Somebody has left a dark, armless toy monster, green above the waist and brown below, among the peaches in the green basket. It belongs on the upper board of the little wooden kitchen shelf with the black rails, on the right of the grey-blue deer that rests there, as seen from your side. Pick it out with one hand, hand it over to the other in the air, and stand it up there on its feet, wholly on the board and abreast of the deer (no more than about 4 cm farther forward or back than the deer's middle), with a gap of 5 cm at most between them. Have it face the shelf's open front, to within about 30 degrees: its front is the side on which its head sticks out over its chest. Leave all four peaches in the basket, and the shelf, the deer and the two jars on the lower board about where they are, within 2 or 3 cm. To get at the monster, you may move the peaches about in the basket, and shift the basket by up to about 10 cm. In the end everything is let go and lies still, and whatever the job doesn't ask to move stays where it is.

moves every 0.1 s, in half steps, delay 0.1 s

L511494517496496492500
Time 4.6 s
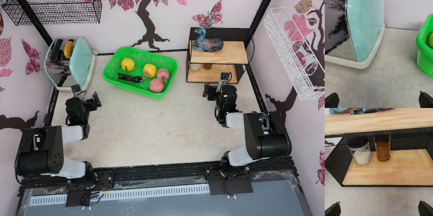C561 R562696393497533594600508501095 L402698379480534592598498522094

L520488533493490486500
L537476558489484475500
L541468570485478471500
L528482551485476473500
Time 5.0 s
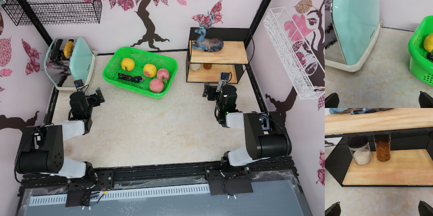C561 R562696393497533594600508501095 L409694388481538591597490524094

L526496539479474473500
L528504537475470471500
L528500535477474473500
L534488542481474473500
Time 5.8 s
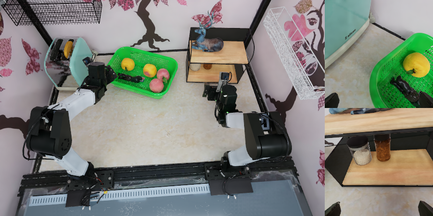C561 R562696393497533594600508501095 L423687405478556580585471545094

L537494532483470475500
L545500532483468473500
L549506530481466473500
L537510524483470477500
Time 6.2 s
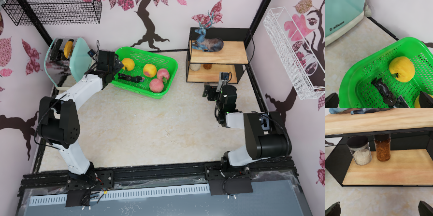C561 R562696393497533594600508501095 L432685414477564573574462556094

L541522518479468477500
L541532514475464475500
L549548514473460473500
L552564504469458472500
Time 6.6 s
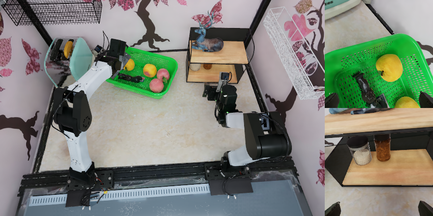C561 R562696393497533594600508501095 L442686421478572566559457568094

L537578482465458476460
L525578471465462480460
L514568465469468484478
L508556462473472487500
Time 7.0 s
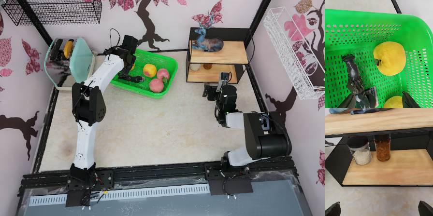C561 R562696393497533594600508501095 L448695423476581553543460581055

L506544466477476489500
L505538470478480491500
L507534472480484493500
L505530474482488497500
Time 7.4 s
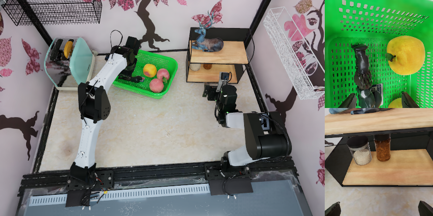C561 R562696393497533594600508501095 L449701420477587544531464588054

L503528472484490497500
L503526474484490497500
L503526474484490497500
L503528478486490497500
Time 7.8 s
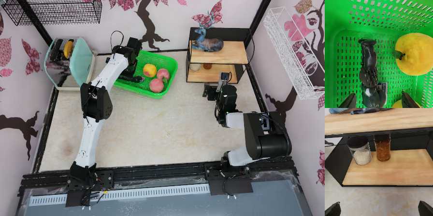C561 R562696393497533594600508501095 L450704419477590538525468591054

L501524478486492499500
L499516480488494501500
L499512484492496502500
L499510482492498504500
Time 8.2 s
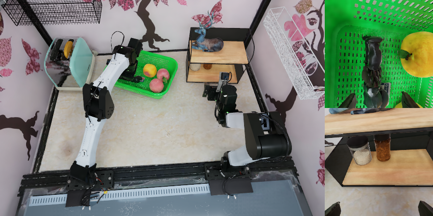C561 R562696393497533594600508501095 L450706418478591535522470593054

L497510484492498504500
L499508484492498504500
L499508486494500502500
L498506492
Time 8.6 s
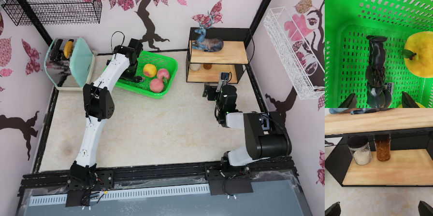C561 R562696393497533594600508501095 L450706417477592533522472593054

L496506496
hold
hold
hold
hold
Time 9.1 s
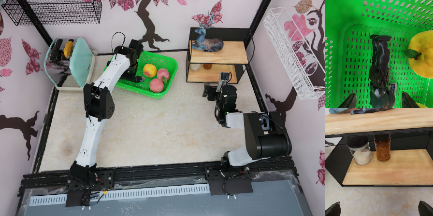C561 R562696393497533594600508501095 L450708416476592532522474594054

L500496502
L500492502
L500492502
L500492502
L502492502
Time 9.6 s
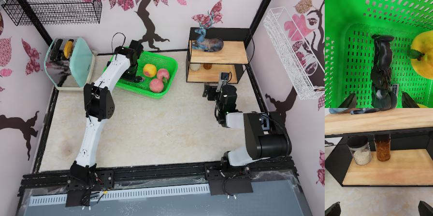C561 R562696393497533594600508501095 L450708415476592531522474594054

L502488504
L502490504
L490508510504498504493
L481524515504496506493
L475536517506494508500
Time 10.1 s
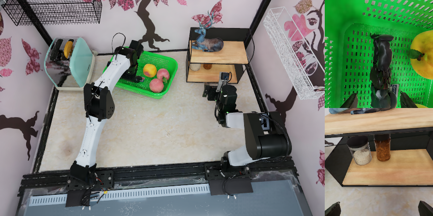C561 R562696393497533594600508501095 L450709416476592531522474594049

L477532515504494508500
L475530517504494508500
L475522521506494506500
L475530519504496506500
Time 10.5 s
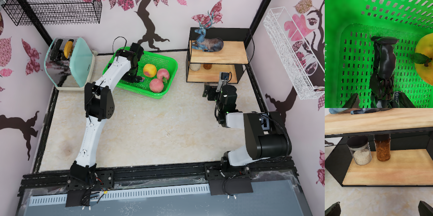C561 R562696393497533594600508501095 L449712417475591533522473594047

L475538515500496506500
L477540511498498506500
L480536509498498506500
L480542507496498508500
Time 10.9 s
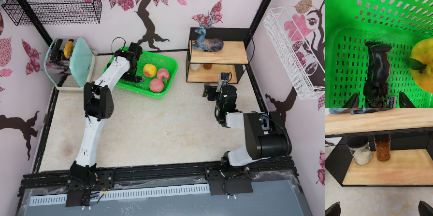C561 R562696393497533594600508501095 L448713419475590535521470593047

L480550505494498508500
L478552505494498508500
L478550503494498508500
L480544501494498508500
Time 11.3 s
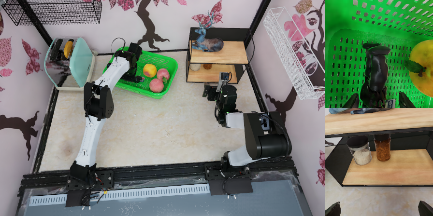C561 R562696393497533594600508501095 L448714420475590535520469593047

L482542499494500508500
L482540499494500508500
L482540497492500508500
L484534497494498508500
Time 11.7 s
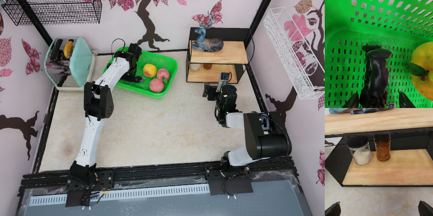C561 R562696393497533594600508501095 L447716421475590535521470593047

L488524497496498506500
L496506500
L500496502
L500496500
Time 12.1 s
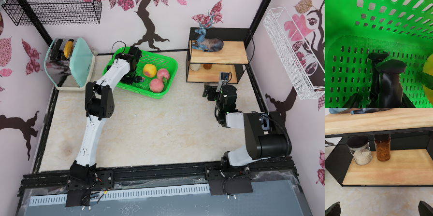C561 R562696393497533594600508501095 L445720420472590533521472594047

hold
L502496500
L502496500
L502496500
L502496500
hold
L502496500
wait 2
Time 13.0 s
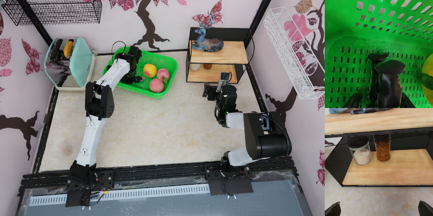C561 R562696393497533594600508501095 L445719420471590533521472594047

hold
hold
R492494494504494498500 L502500500500500498460
R485486485510488494500 L502500500500500498460
R471474475516478491500 L502500500500500498474
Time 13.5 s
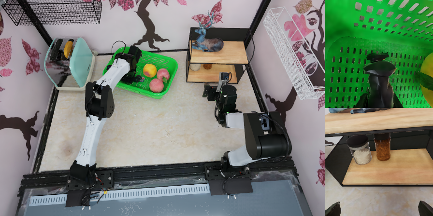C561 R562697392496534594600508501095 L445719420471590533521472594025

R459454470527472489500 L502500500500500498477
R451434470535466488500 L502500500500500498477
R447430469539464488500 L502500500500500498477
R446432467539462488500 L504488502500502498490
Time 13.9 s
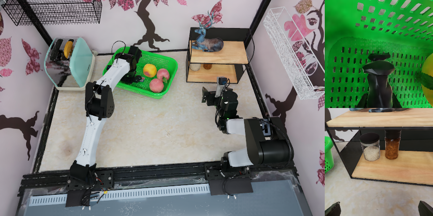C561 R557694386485527595599502515095 L445719420471590533521473594024

R444432465539462488500 L508476504500504496490
R444434463539462488500 L520450499501514488490
R446434463539464488500 L532430494501522482490
R455444472533470490500 L529432489499522484490
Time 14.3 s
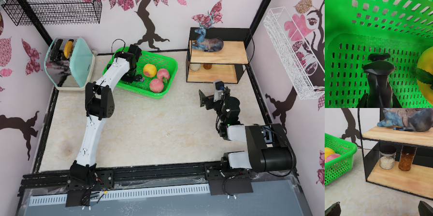C561 R551689381473516595596496529095 L447718420475591532522473594024

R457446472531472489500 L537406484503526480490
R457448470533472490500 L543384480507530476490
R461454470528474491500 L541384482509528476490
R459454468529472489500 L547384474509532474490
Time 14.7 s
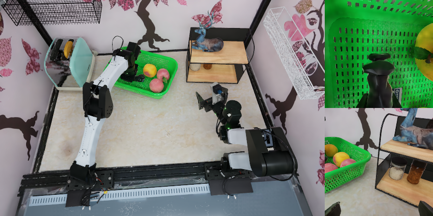C561 R546685377460506591591487540095 L452710417489594532531473591024

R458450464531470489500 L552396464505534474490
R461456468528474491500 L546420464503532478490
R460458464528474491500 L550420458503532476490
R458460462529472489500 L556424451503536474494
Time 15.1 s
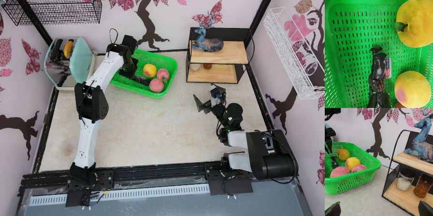C561 R541681373451500587585480548095 L456700414501594533538469587003

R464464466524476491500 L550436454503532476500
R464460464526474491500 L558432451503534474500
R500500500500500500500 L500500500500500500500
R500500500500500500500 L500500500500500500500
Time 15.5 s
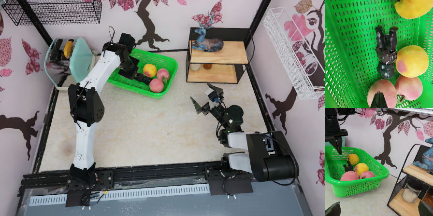C561 R537677369442494581579472554095 L462693407515594530545466583000

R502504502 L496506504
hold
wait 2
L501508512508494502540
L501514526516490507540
